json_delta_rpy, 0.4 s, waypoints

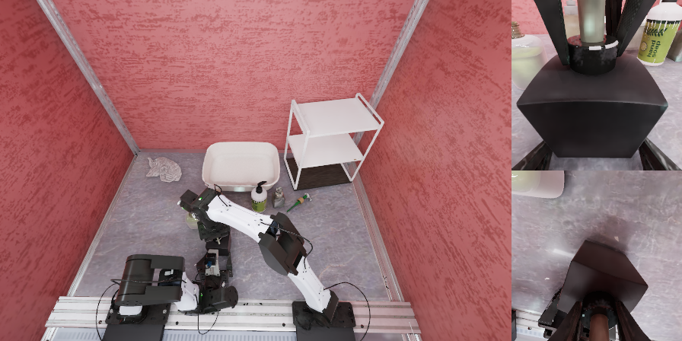R 230 63 105, 3 2 -100, 33 -94 -1, 34. L 188 63 26, 98 -4 -21, -4 -100 1, 80. Camera -110 -89 898, 64 1 -77, 1 -100 0

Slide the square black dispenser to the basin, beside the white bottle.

{"right": {"position": {"x": 0.0, "y": 1.1, "z": -0.5}, "rotation": {"roll": 0.3, "pitch": 0.3, "yaw": -0.1}, "grip": 0.50}, "left": {"position": {"x": -0.1, "y": 0.1, "z": 0.0}, "rotation": {"roll": 0.0, "pitch": -0.1, "yaw": 0.0}, "grip": 0.43}}
